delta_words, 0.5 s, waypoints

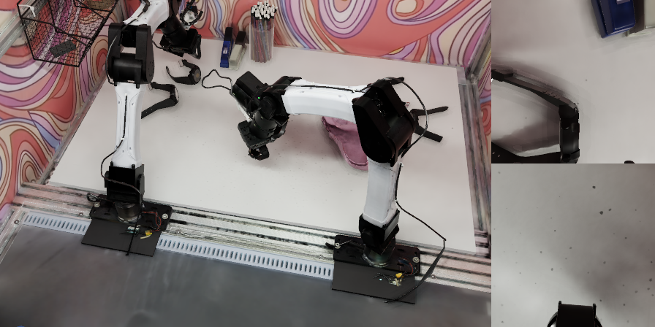R 23 948 877, -17 93 34, 88 -1 47, 19. L -169 946 1234, 29 91 29, 91 -16 -39, 56. Camera 1053, 0 76 65, 100 0 0

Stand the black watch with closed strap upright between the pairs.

R right 1 up 8 near 1 tipleft 1 close 3 L down 1 tipaway 0 open 1
